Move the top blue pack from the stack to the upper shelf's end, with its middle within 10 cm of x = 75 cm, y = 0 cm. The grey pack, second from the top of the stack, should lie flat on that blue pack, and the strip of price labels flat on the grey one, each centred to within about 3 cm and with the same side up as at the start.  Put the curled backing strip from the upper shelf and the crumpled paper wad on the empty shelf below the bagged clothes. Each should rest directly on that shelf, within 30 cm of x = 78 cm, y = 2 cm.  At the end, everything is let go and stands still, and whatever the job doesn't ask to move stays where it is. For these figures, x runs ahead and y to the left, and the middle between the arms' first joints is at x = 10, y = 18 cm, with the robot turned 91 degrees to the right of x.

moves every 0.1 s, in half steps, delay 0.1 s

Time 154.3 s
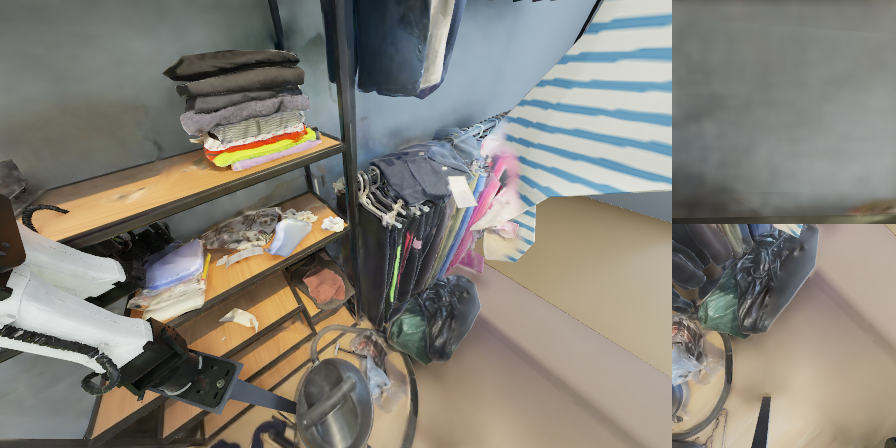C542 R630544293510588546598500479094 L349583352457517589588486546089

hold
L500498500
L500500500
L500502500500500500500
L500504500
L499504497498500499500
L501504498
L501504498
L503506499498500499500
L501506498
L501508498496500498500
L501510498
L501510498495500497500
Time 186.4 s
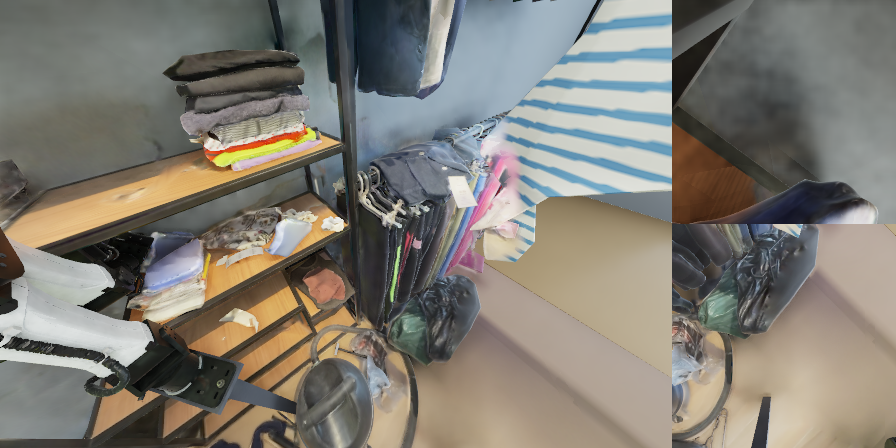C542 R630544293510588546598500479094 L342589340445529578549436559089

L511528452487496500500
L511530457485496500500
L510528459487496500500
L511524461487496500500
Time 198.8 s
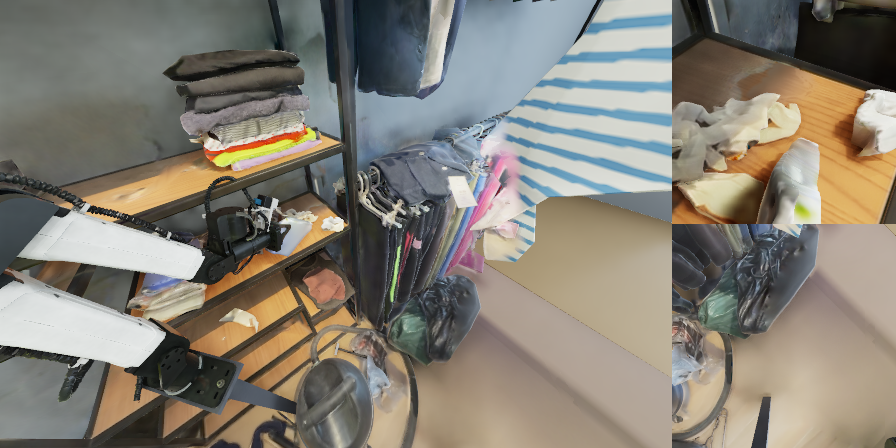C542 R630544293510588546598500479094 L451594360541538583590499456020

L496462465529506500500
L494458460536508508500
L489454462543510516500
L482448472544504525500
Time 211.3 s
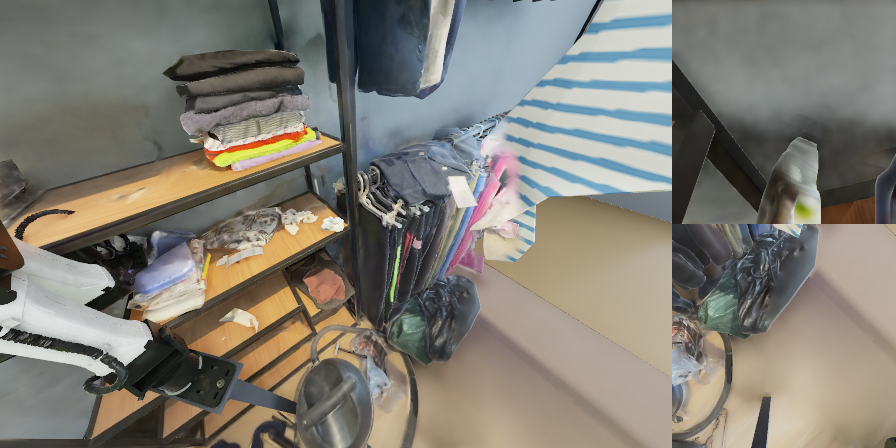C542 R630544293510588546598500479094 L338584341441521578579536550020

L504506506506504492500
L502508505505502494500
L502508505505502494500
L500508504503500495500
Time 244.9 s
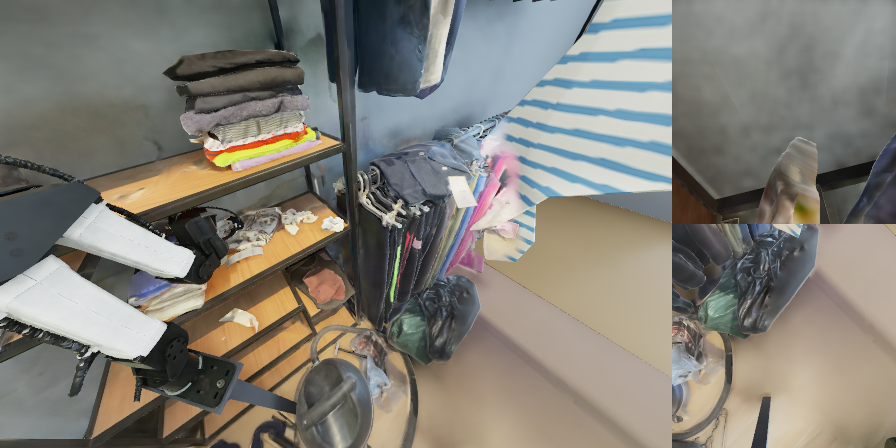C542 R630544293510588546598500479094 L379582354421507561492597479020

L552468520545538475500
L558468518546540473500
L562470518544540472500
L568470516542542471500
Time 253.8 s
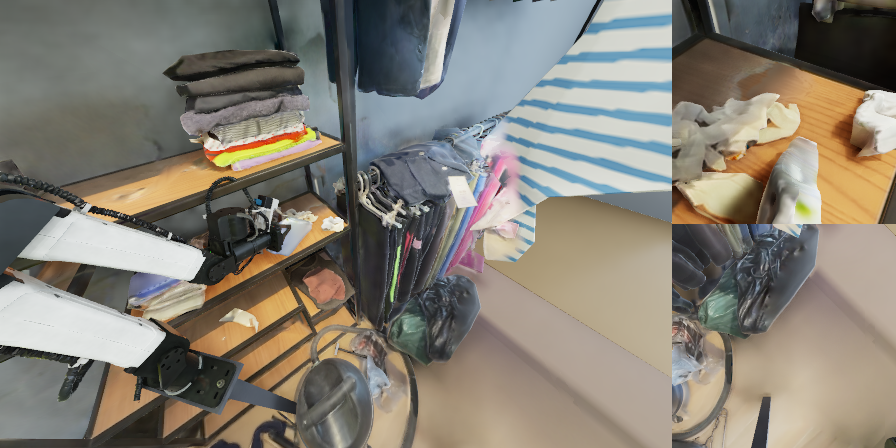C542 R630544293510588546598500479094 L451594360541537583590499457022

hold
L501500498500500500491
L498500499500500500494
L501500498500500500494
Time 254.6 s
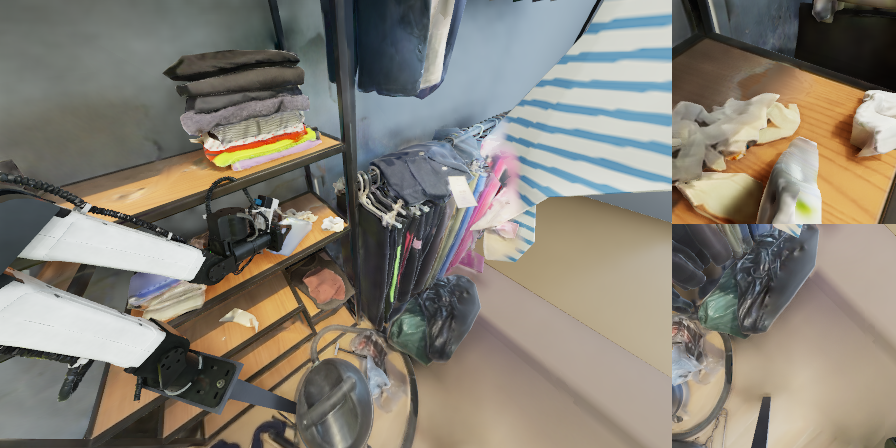C542 R630544293510588546598500479094 L451594360541537583590499457024

L500500500
L498500499500500500506
L498500499500500500506
L501500498
L501500498
L498500499
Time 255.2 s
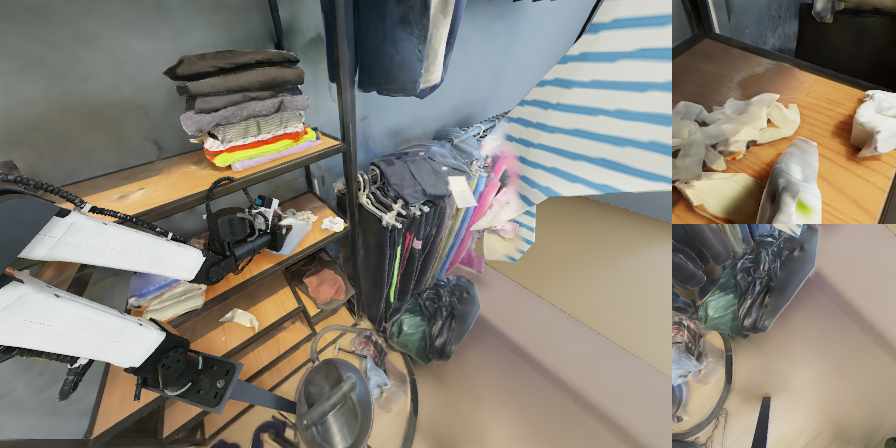C542 R630544293510588546598500479094 L451594360541537583590499457029

hold
L500500500500500500528
L500500500500500500528
L500500500500500500514
hold
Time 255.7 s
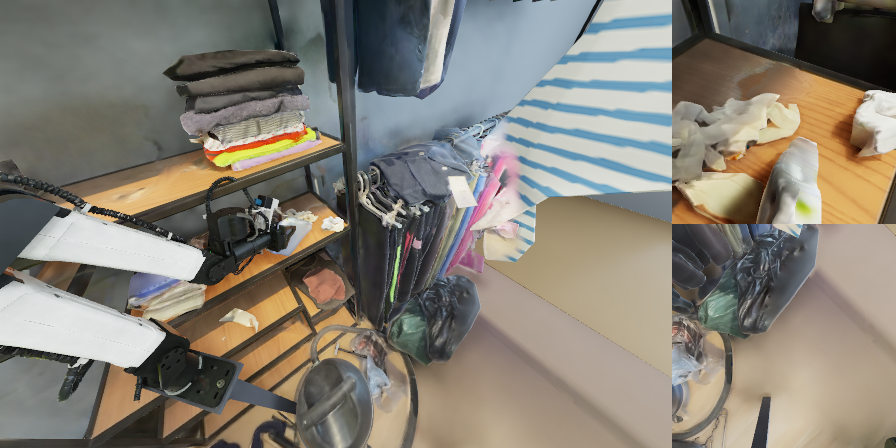C542 R630544293510588546598500479094 L451594360541537583590499457057

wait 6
L493498488500500500506
L487494476500500500506
L481492465
L476498458
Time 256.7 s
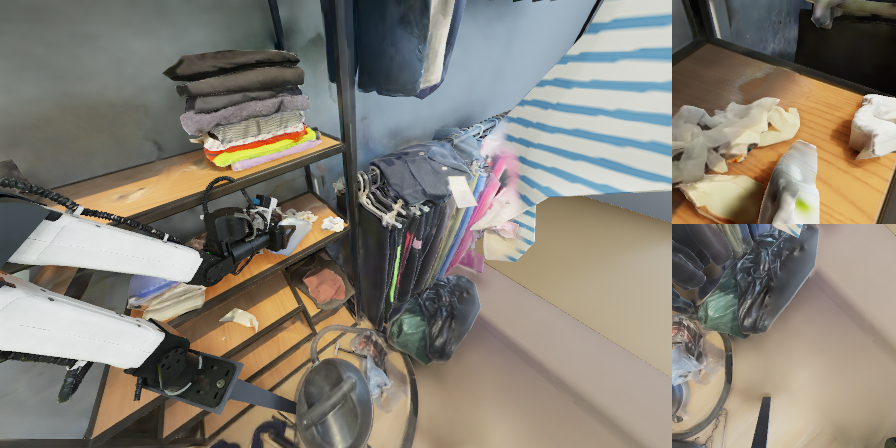C542 R630544293510588546598500479094 L451592359541535584590499457062

L474510457492498503500
L473520454489498506500
L456522457489484506500
L438522462489472506500
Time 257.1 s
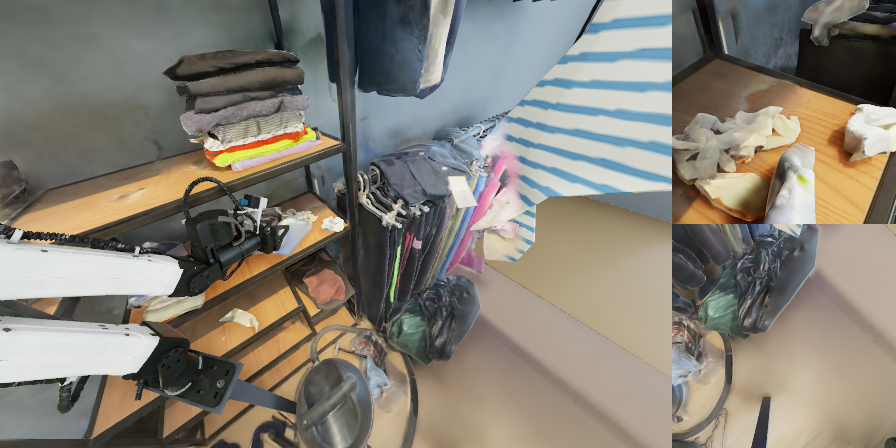C542 R630544293510588546598500479094 L448587354541531586590499457062

L424524469489460506500
L416526476489452506500
L410532480489448508500
L406534485489446508500
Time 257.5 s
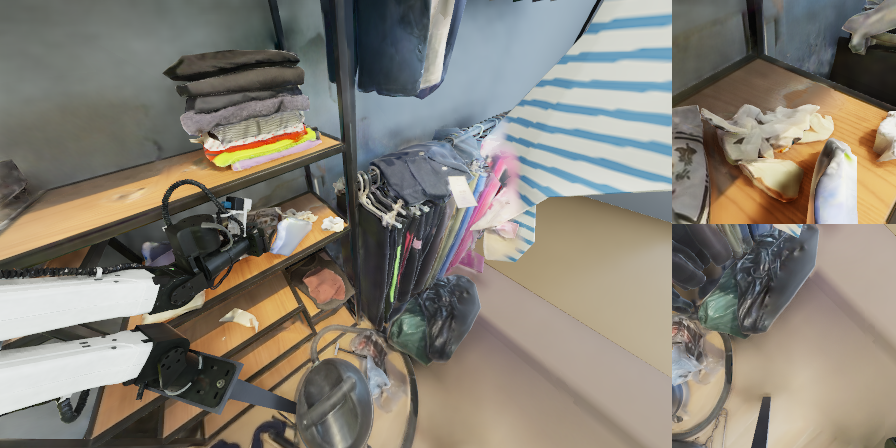C542 R630544293510588546598500479094 L439584350528528592596498471062

L405534487490446511500
L403532490492446512500
L400530491494444513500
L398526492494444513500
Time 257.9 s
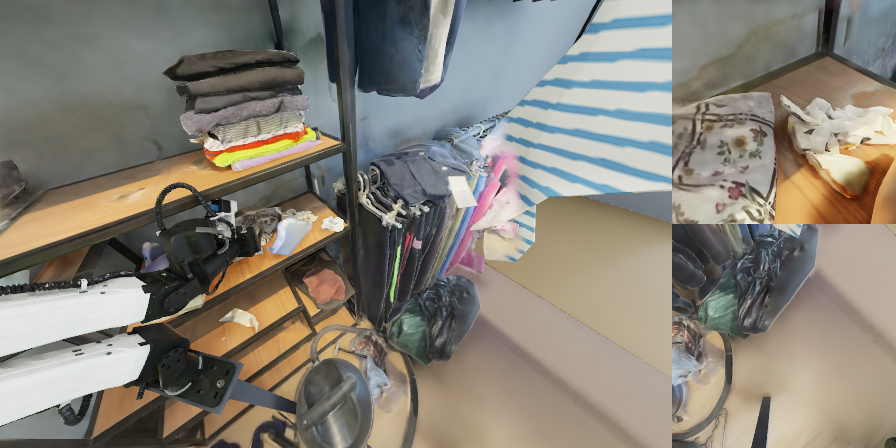C542 R630544293510588546598500479094 L428585350507528596600499493062

L394522495497444512500
L392520496498444514500
L393518497500446515500
L393510498502446514500
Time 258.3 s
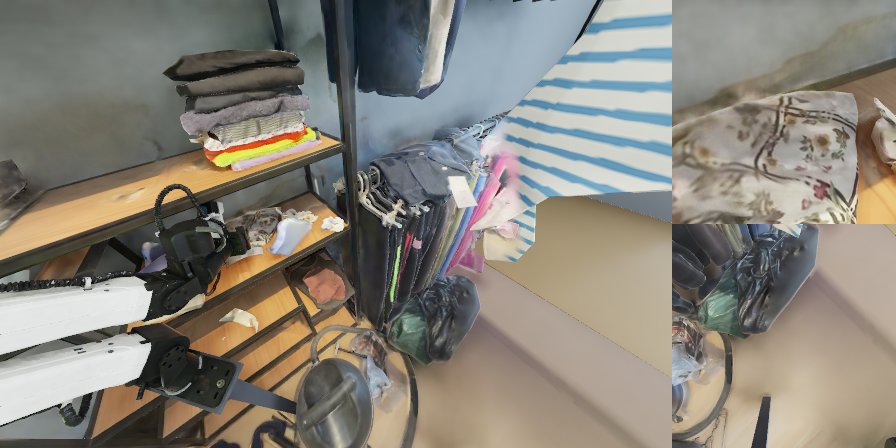C542 R630544293510588546598500479094 L414586350482528594598503518062

L392500500506448516500
L390494499509450518500
L419492498508464515500
L422486497510470516500
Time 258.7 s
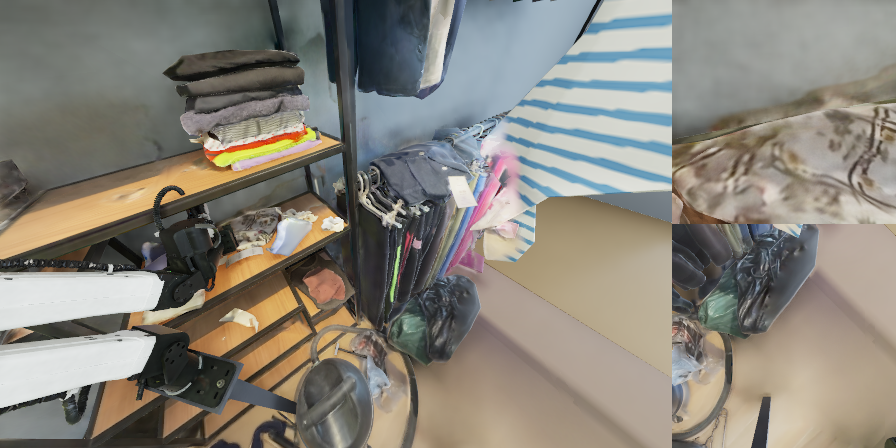C542 R630544293510588546598500479094 L399587351459524588591507541062

L418486497510472516500
L426494494506474516500
L426494492505478513500
L424488493506482511500
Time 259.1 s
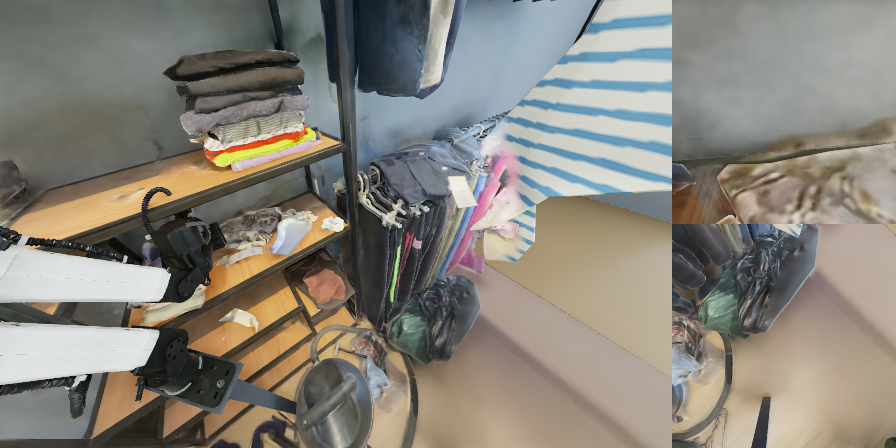C542 R630544293510588546598500479094 L387585352446517582584509554062

L435492494505486509500
L437496493502492505500
L439496494505498503500
L446498493
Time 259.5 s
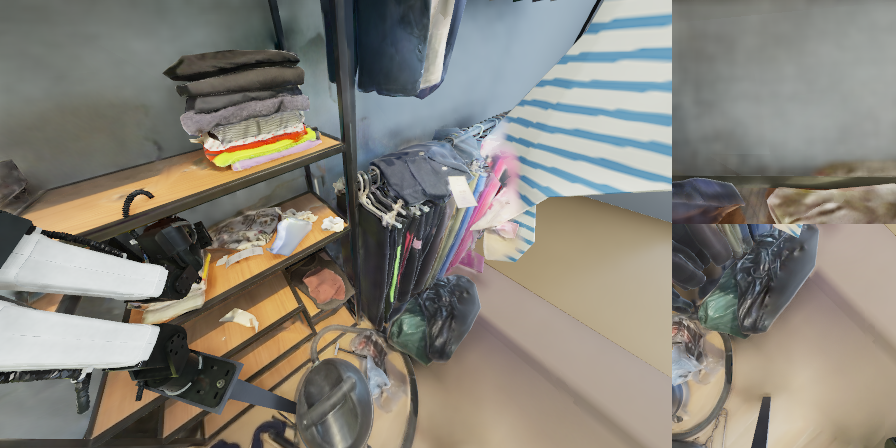C542 R630544293510588546598500479094 L375582350437512576577507563062

L452504489504506495500
L460506486506510492500
L455508479508510488500
L482508487507512490500
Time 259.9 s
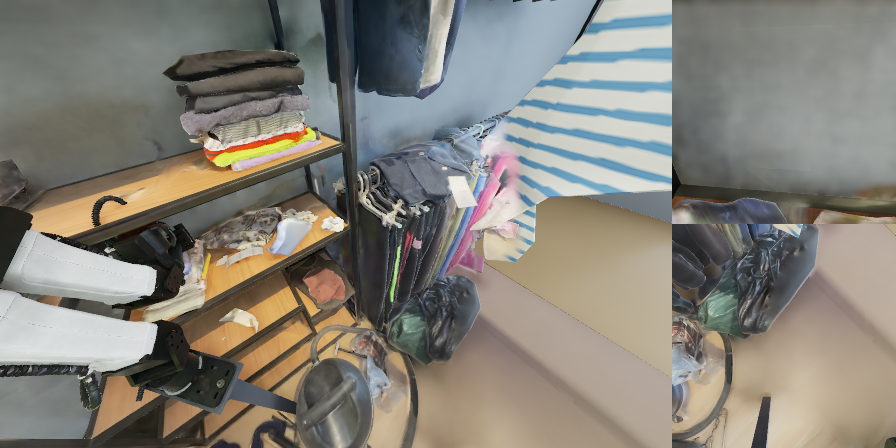C542 R630544293510588546598500479094 L363582347434511575575503566062

L494508489504516491500
L497508488501516494500
L489506482500514496500
L494512484498514495500
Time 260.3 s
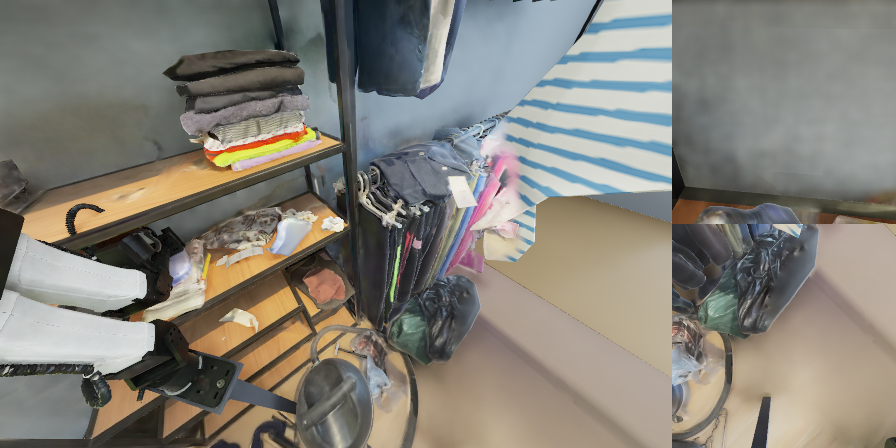C542 R630544293510588546598500479094 L358581345437510577578498563062

L501520487494514493500
L503524488494512493500
L501524487493512492500
L500528487493510492500
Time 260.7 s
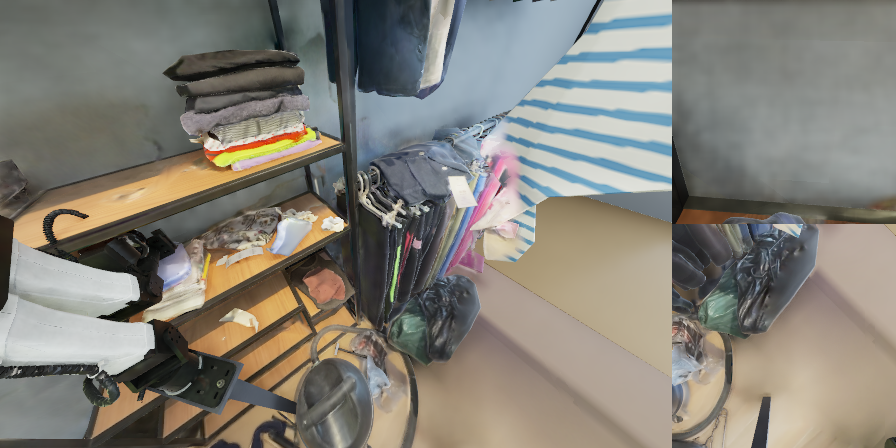C542 R630544293510588546598500479094 L356580343441509580580497560062

L501526487493510492500
L508526493492508494500
L511526496492506494500
L511526496492504494500
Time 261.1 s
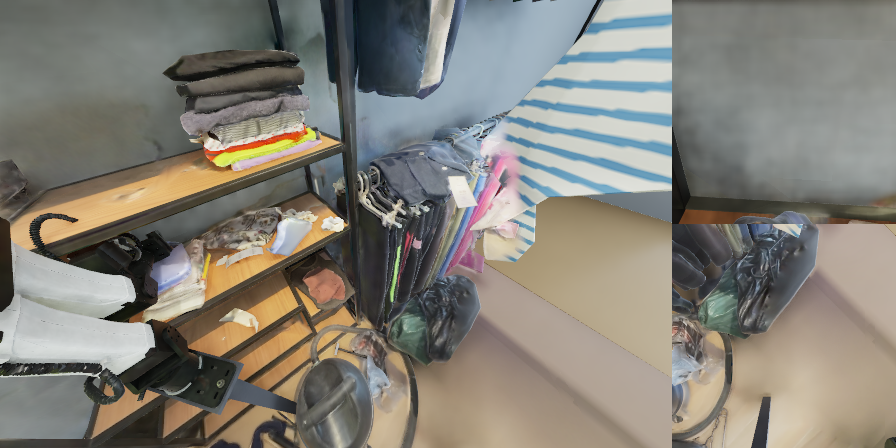C542 R630544293510588546598500479094 L355580342443509582582496558062

L510526493492502494500
L508526493492502494500
L507522494492502494500
L504514497495500497500
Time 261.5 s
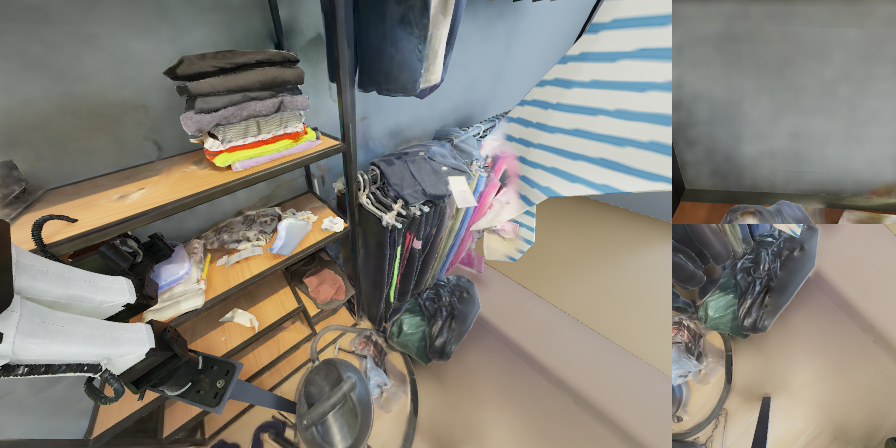C542 R630544293510588546598500479094 L356582341444512582582496556062

L501508498
L499506497
L498504499
hold
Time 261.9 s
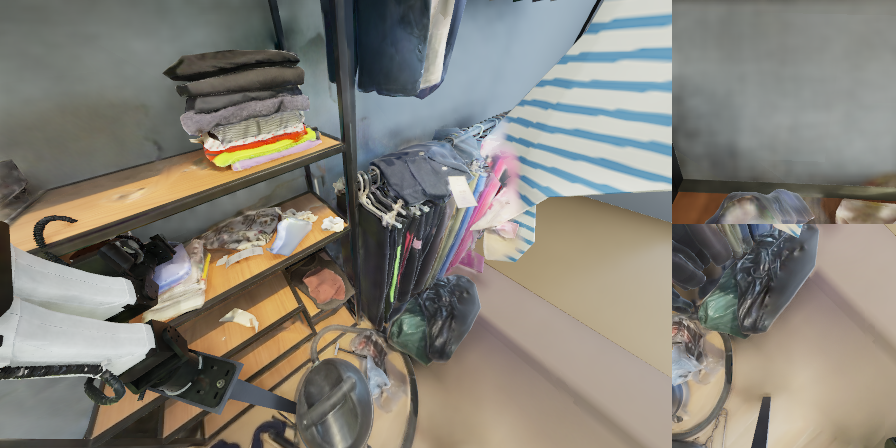C542 R630544293510588546598500479094 L356583341445513582583495556062

hold
hold
L493502501499502497509
L488504503498506495509
L484504506498510495505
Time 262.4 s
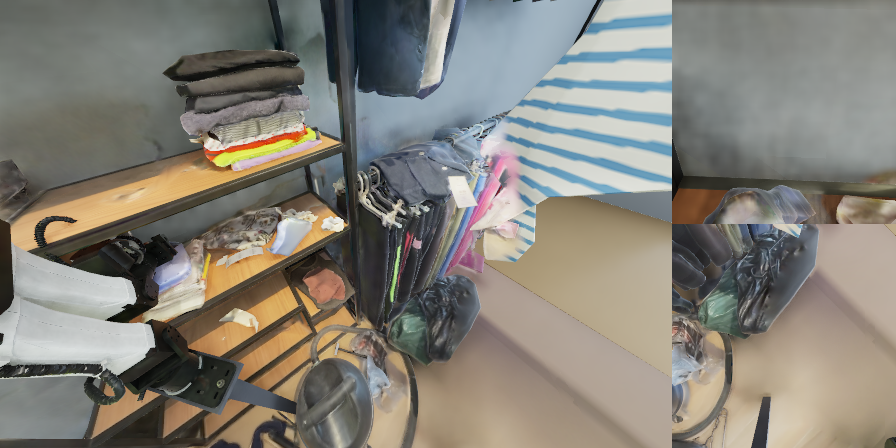C542 R630544293510588546598500479094 L356584341445514582582495557069

L489502510498512495500
L492496518498514495500
L490488522500516496500
L485492522500516496500
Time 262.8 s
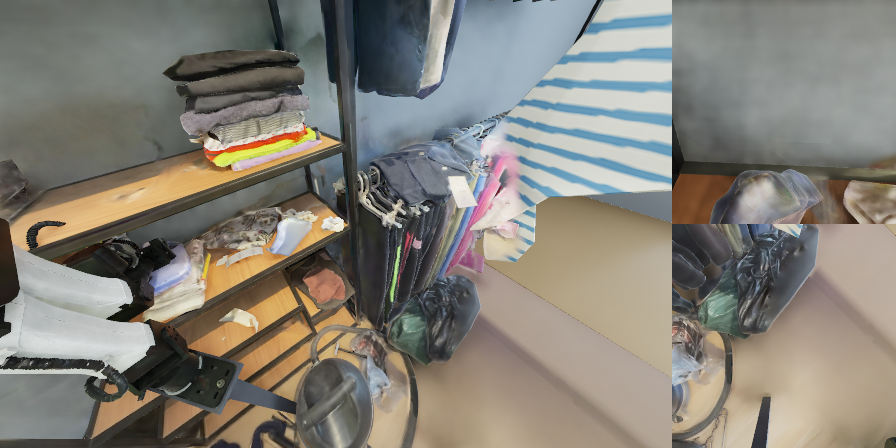C542 R630544293510588546598500479094 L354587340447519583584493554071

L486494520500514496500
L488496521500514496500
L488494521500514496500
L486496520498514495500
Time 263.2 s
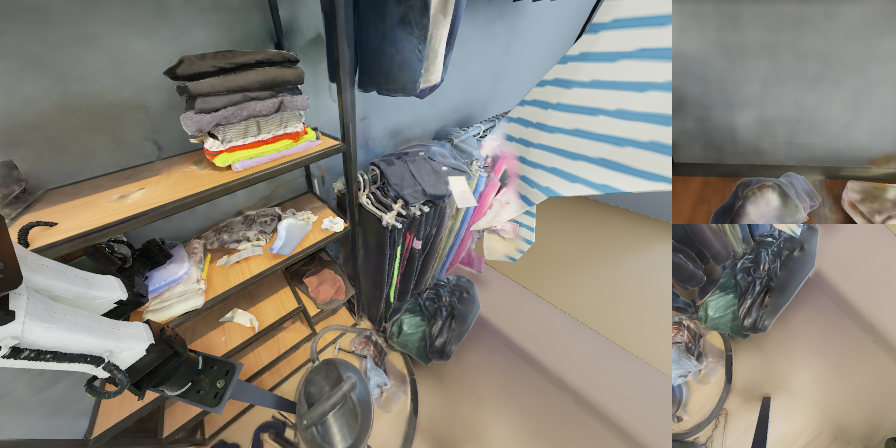C542 R630544293510588546598500479094 L352588341452521585586490551071

L487498518497514496500
L490500517495514496500
L490502517495514496500
L487504518494516495500
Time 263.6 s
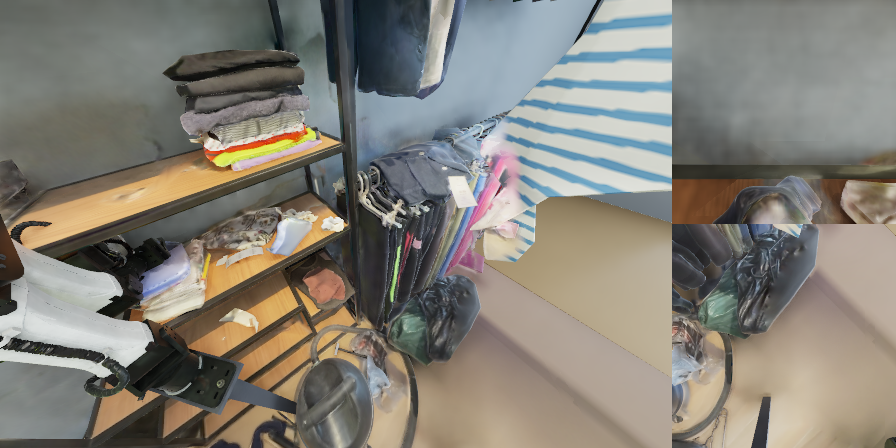C542 R630544293510588546598500479094 L350588342456523587587488547071

L488504516495514496500
L491506515495514497500
L492510516493514497500
L491512515493514497500
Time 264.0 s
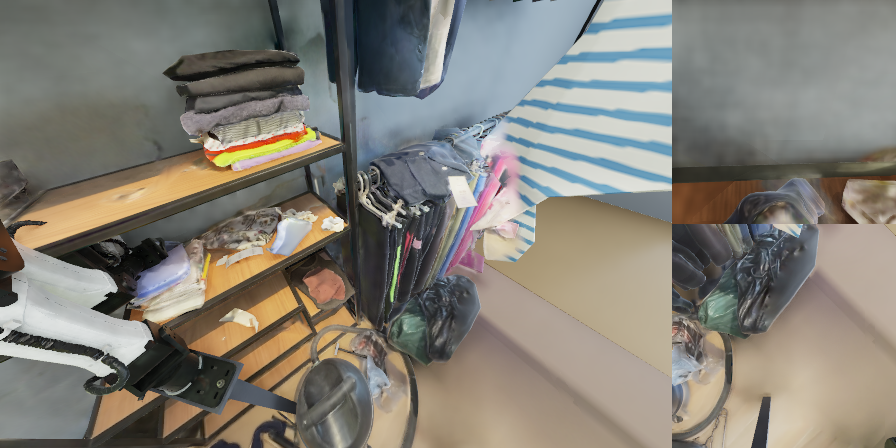C542 R630544293510588546598500479094 L349589343461525588589488543071

L491512514493512497500
L496510509494510495500
L498510508495508496500
L499508506495506496500
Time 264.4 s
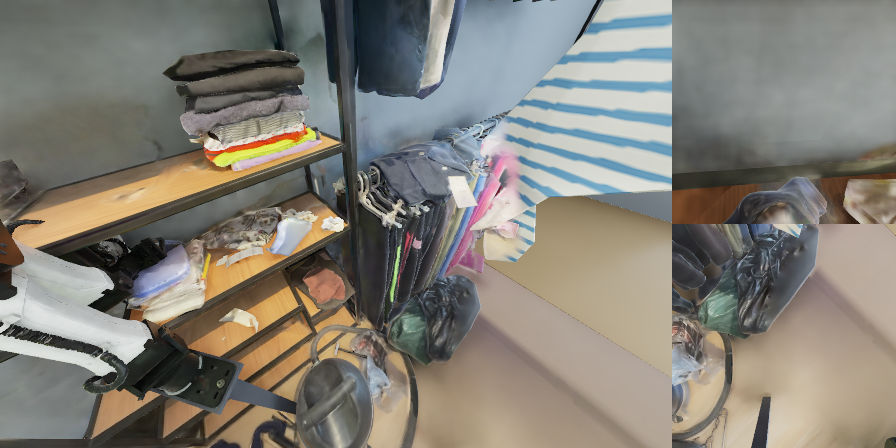C542 R630544293510588546598500479094 L348590345464526589591489540071

L499508506495506496500
L499508506495504496500
L500508504495504496500
L501508503
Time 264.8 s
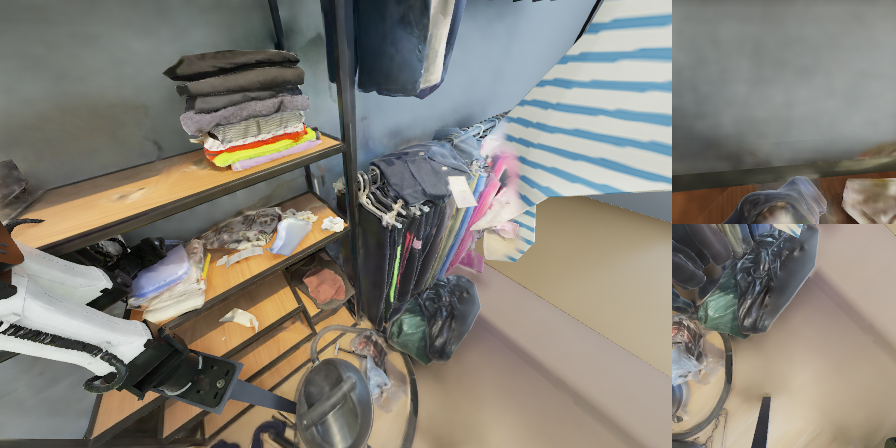C542 R630544293510588546598500479094 L347590345465527590591489539071

L502508501
L500506500
L501506498
L501506498
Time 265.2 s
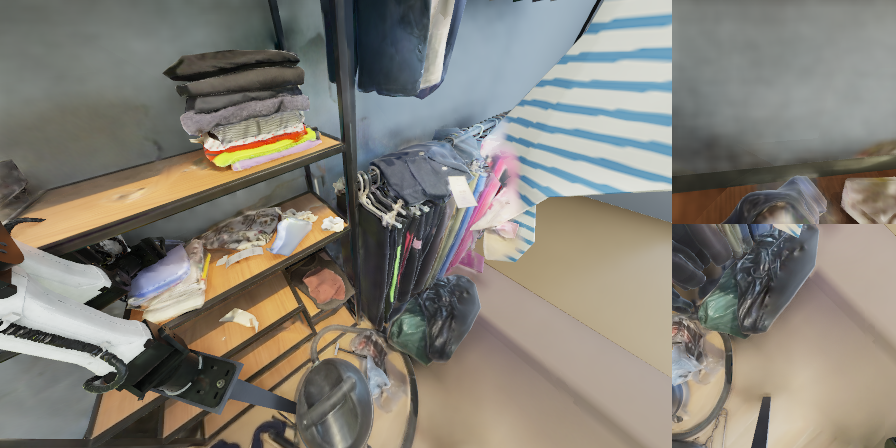C542 R630544293510588546598500479094 L347590346466528590592489538071

L501506498
L501506498
L501506498
L501506498
L501506498
L501506498
L501506498
L501506498
L501504498499498497514
L501502498499498497514
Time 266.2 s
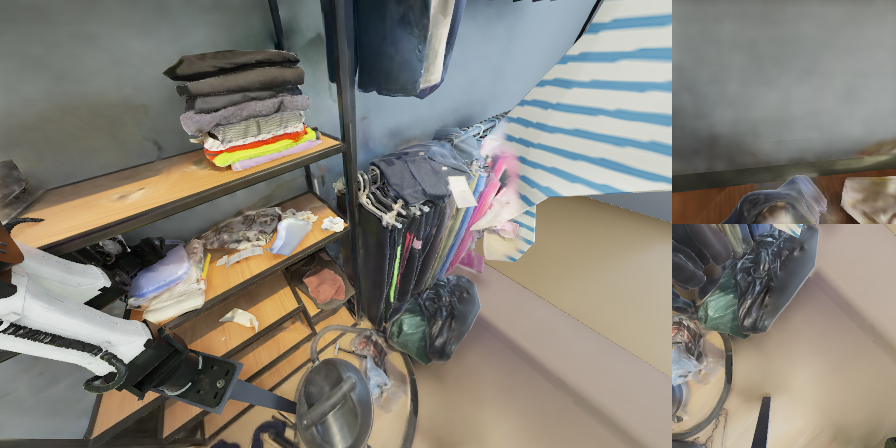C542 R630544293510588546598500479094 L347590346467528590592489538074

L500506496497494496508
L499508493494488495500
L500512491493482492500
L497512488491478491500
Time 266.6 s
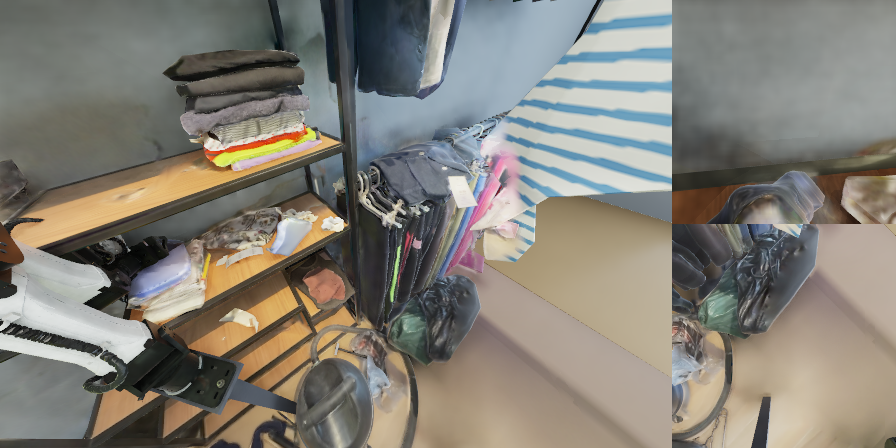C542 R630544293510588546598500479094 L347590345466529590592488538085

L499512488493482492500
L499510488494486493500
L501510489496488494500
L502508492498490495500
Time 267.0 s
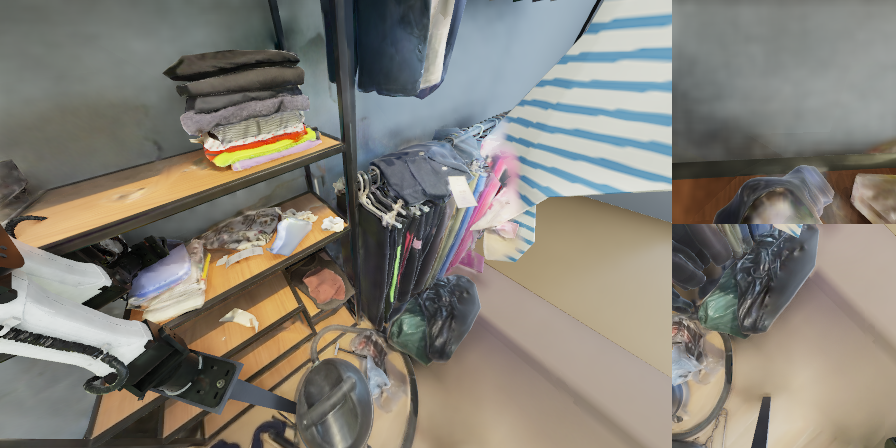C542 R630544293510588546598500479094 L346591345462531587589488543085

L503506493497492496500
L505506494499494497500
L506502496
L508500497
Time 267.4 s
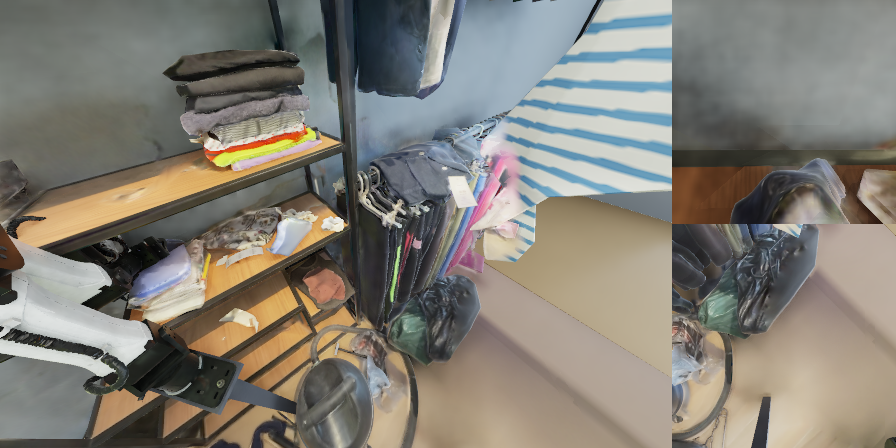C542 R630544293510588546598500479094 L346592344460534585587486547085

L507498499
L504496500
L503496504
L501494503
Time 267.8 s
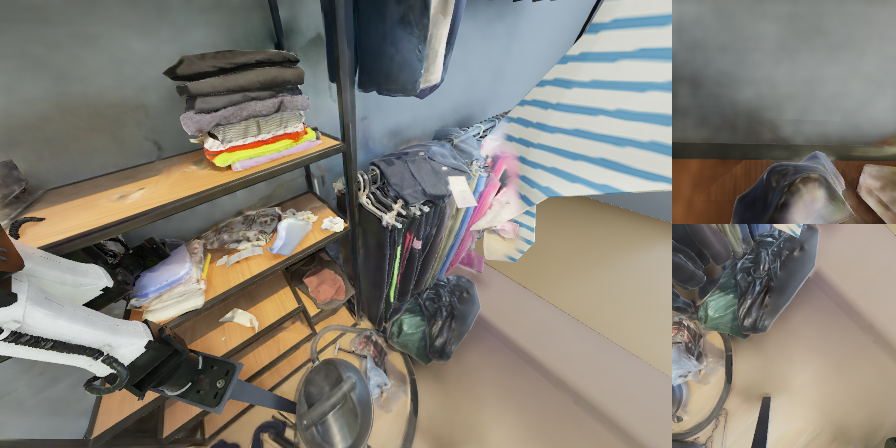C542 R630544293510588546598500479094 L347593343459534584587486548085

L501494503
L501492507
L502490510
L500490509501500503494
L499490506501500503494
L496490505501500503487
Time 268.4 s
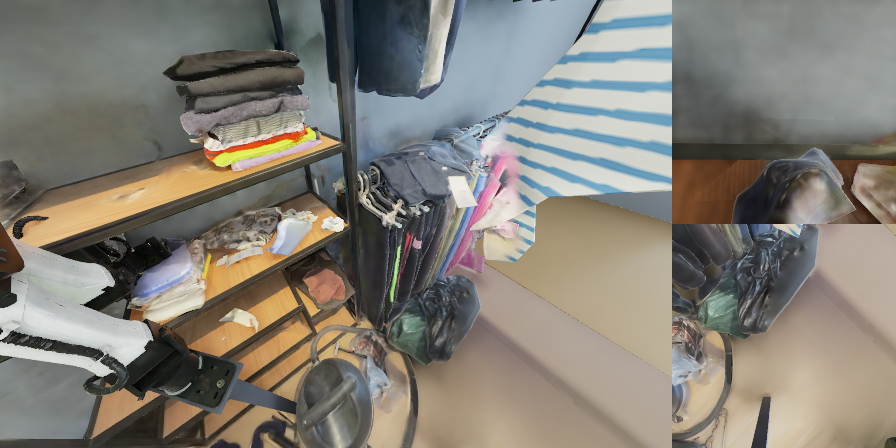C542 R630544293510588546598500479094 L348593344460534585587486547082

L493490501501498503487
L491490500501498503487
L489490499501498503487
L491492500501498503487
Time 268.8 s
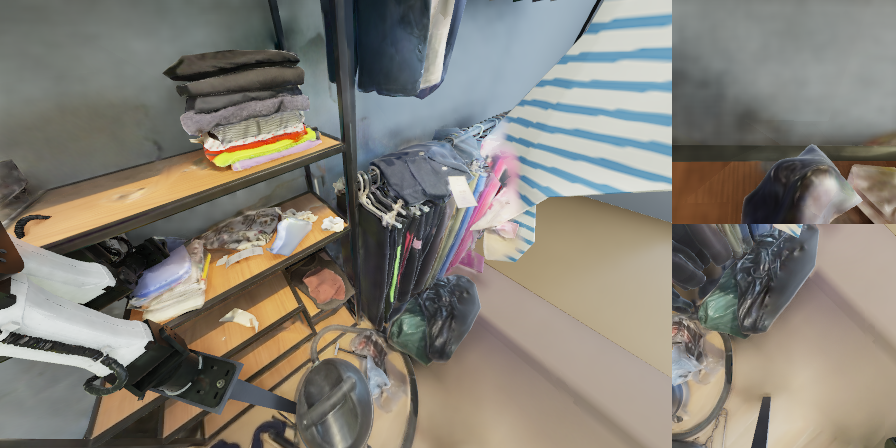C542 R630544293510588546598500479094 L348593345460534585587485546063

L491492500501498503487
L493494501501500503487
L493494501501500503487
L495494502501500503487
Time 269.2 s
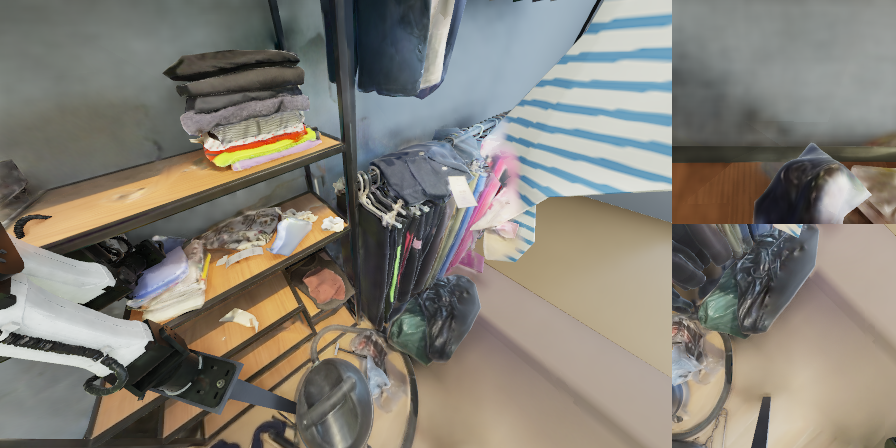C542 R630544293510588546598500479094 L348592345460534585587485546043

L495494502501500503487
L495494502499500502487
L495496502499500502487
L495496502499500502487
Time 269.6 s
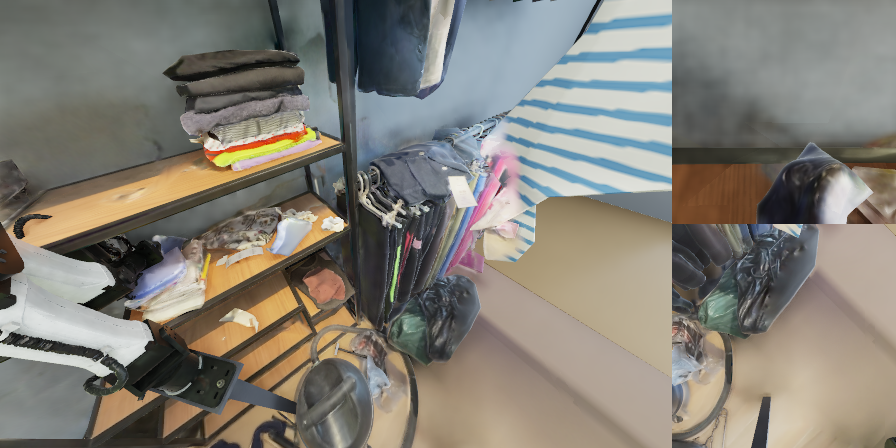C542 R630544293510588546598500479094 L348592345460534585587486546031

L497496501501500503494
L497496501502500501494
L497494501502500501494
L497494501502500501504
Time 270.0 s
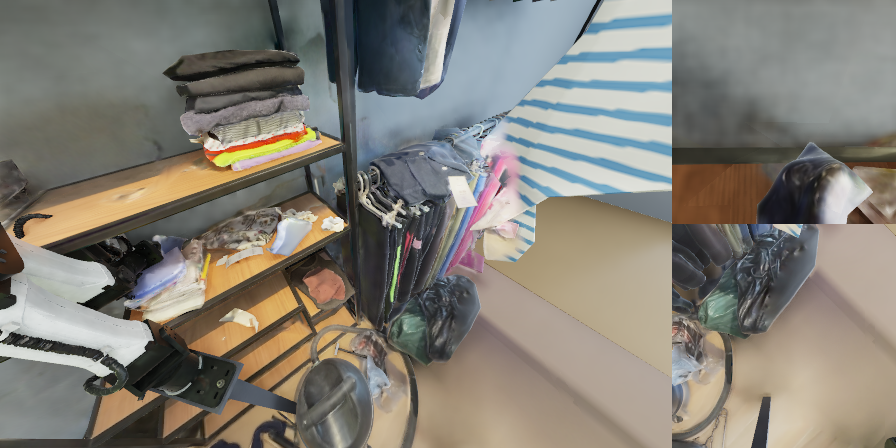C542 R630544293510588546598500479094 L348592345460534585588486546031

L497494501
L497496501
L497496501
L499496502
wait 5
L496488500506494505500
L492480498512488508500
L490474498514482513500
L493472497517478515500
L498476495515476516500
L498476495515474516500
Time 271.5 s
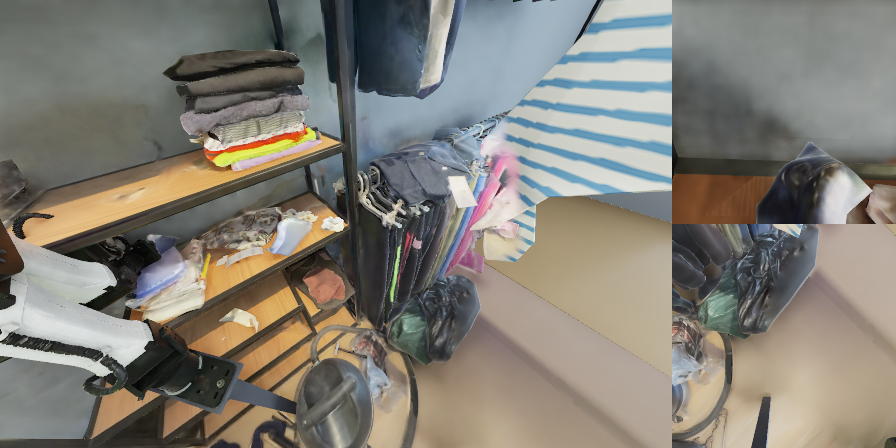C542 R630544293510588546598500479094 L345590344452530582584489553031

L497476492512474517500
L497478488509472518500
L494476484508472521500
L494474484507472523500
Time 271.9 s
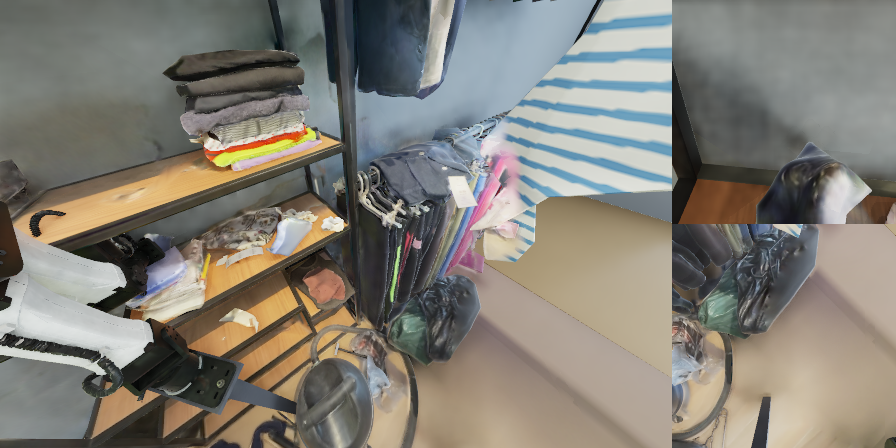C542 R630544293510588546598500479094 L345589344441526577578494562030

L493470481506474525500
L493468481503476528500
L495470482503482521500
L500476487505490518500
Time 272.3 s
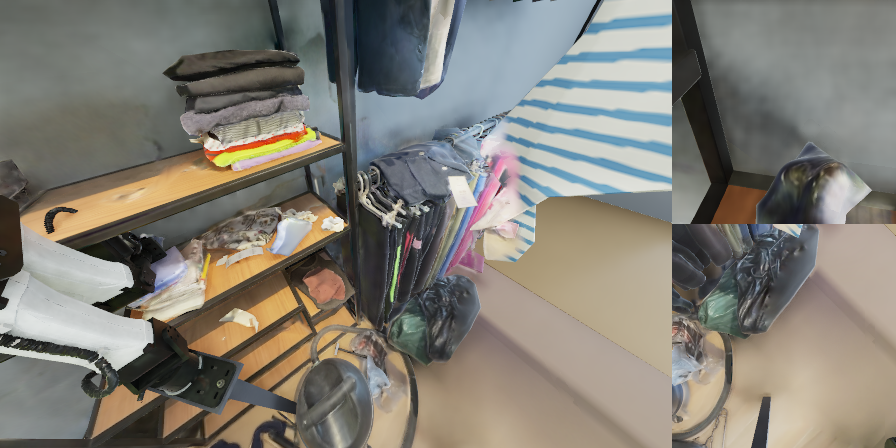C542 R630544293510588546598500479094 L344587342431522569571502570030

L502480490507494512500
L507480494508498511500
L508482497507498508500
L508484497507500508500
